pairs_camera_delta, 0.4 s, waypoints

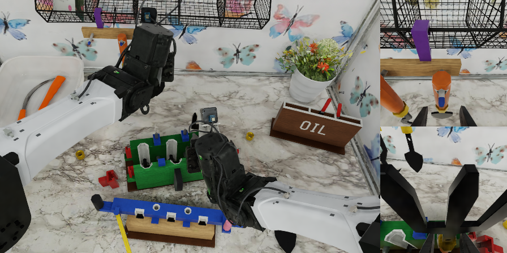R 27 26 685, -20 -48 85, 98 -12 16, 31. L -86 -170 680, -2 -51 86, 100 4 5, 38. Camera 698, 6 -59 -80

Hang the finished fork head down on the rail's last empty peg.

R: position x=-3 y=-8 z=-1 rotation rx=+0.7 ry=-0.9 rz=+0.1 grip=+1 | L: position x=-35 y=+9 z=-37 rotation rx=+1.2 ry=-0.1 rz=-1.5 grip=+1
